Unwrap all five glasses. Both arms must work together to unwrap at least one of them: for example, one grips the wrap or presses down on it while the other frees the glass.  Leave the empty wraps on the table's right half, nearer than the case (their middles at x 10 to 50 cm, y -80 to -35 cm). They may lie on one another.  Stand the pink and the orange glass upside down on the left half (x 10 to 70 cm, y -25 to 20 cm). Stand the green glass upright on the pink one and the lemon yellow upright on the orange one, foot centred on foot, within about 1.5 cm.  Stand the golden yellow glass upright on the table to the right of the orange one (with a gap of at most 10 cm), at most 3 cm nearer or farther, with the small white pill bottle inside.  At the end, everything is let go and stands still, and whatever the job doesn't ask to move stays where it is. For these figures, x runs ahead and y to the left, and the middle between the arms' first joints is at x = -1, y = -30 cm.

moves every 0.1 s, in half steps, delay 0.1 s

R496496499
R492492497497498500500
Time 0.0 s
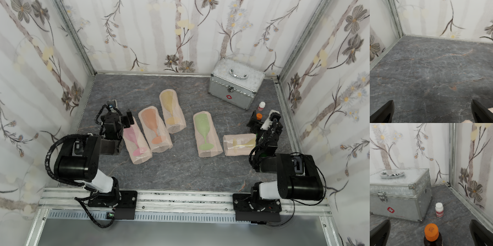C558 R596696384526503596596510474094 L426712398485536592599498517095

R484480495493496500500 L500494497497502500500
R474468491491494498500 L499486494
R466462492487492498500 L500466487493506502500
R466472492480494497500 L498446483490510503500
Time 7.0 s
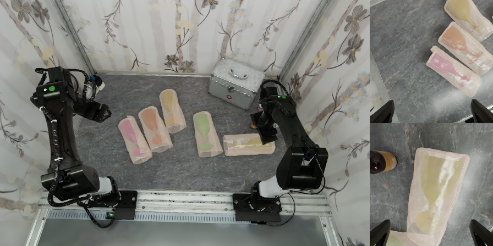C558 R588704363509599508523505403094 L423668368522588543590499457095

R520526480488520503500
R520526480488518503500
R520526480488518503500
R516524479489516504500
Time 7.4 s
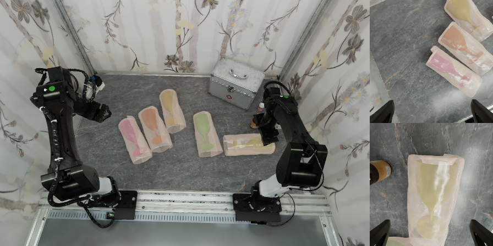C558 R591706363508600505514503401094 L423668368522588543590499457095

R510520480490510503500
R507516480490506503500
R504514481492504501500
R504514481492504501500
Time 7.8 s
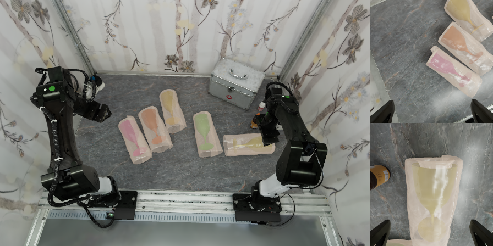C558 R592707363507600503509503400094 L423668368522587543590499457095

R506514482492504501500
R505512484493502500500
R504508488494502501500
R502504491
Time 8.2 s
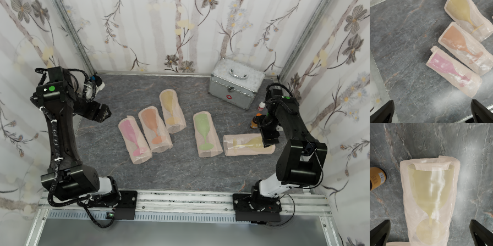C558 R593709362507600501508501400094 L423668368522587543590499457095

R502500494
R499500494
R499500494
hold
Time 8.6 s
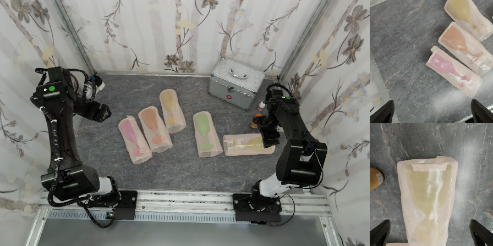C558 R593709361507600501507500400094 L423668368522587543590499457095

hold
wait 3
R500506503
R501510506
R501526508
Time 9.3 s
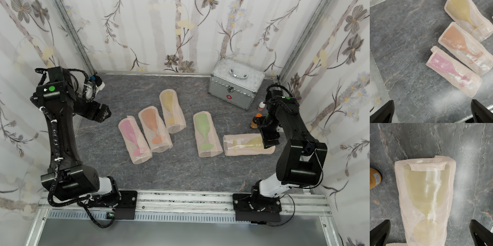C558 R593709361507600500507499400094 L423668368522587543590499457095

R504538515
R505550516
R507552520506500499500
R507542520508500499500
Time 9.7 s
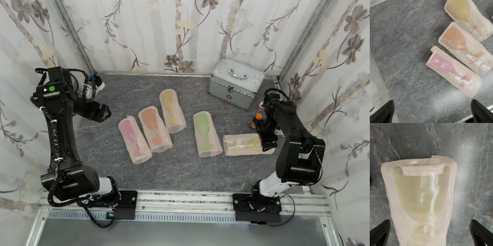C558 R593715360506600496507496400094 L423668368522587543590499457095

R506534522510498497500
R504526521510498497500
R505524516507498498500
R505526514
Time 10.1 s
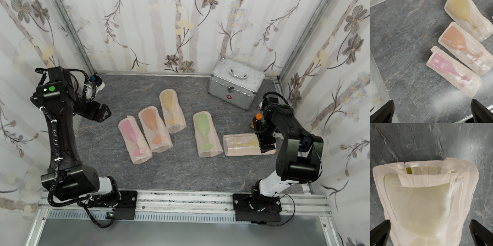C558 R593721361506600498506498400094 L423668368522587543590499457095

R504526511
R505528506
R505528506
R505528504
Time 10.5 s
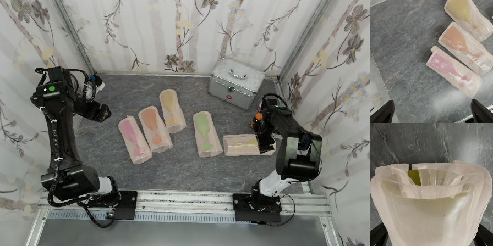C558 R593724362507600500506499400094 L423668368522587543590499457095

R506530502
R504530498
R504530495
R503528492493498500500
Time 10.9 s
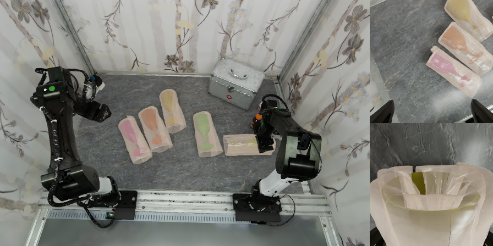C558 R594726363507600502506502400094 L423668368522587543590499457095

R503528490493498500500
R501528488493498500500
R501528488493498500500
R501528488493498500495
R503528490493498500495
R501528488493498500495
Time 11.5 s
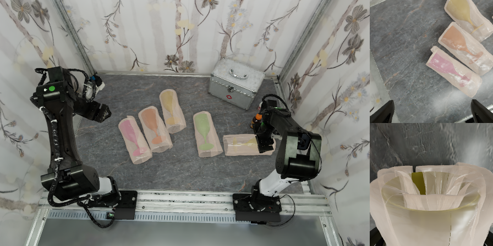C558 R594726363507600503506502400094 L423668368522587543590499457095

R501528488493498500506
R501528488493498500500
R501528488493498500500
R501528488493498500500
R501528488493498500500
R501528488493498500500
R503514490493498500500
R503500490493498500500
R503474492493498500500
R504450495493498500500
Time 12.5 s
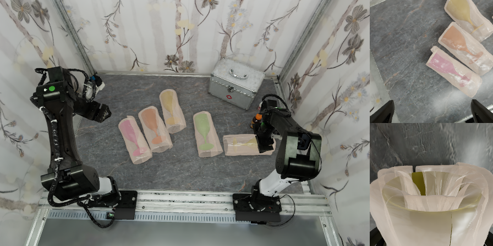C558 R594726363507600502506502400092 L423668368522587543590499457095

R502444497496498499506
R503446502
R501464498500498497506
R502472501
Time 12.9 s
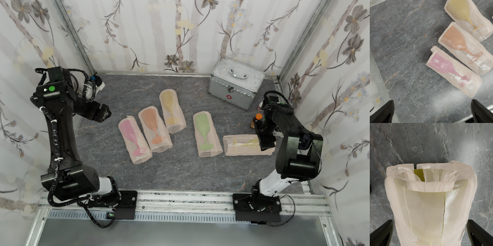C558 R594721362506600498506498400087 L423668368522587543590499457095

R504476505504498498506
R503478510507498498500
R505478514508498496506
R504482511507498498500
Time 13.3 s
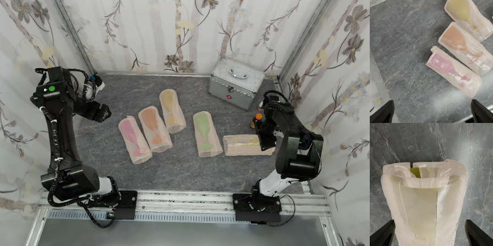C558 R594720361506600497506496400082 L423668368522587543590499457095

R504488508505498496506
R503494502
R502500501501498498506
hold
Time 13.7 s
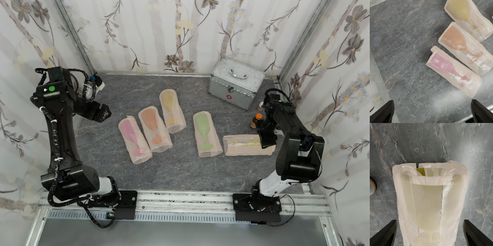C558 R594718363507600499507499400078 L423668368522587543590499457095

R500500500500498500506
hold
hold
hold
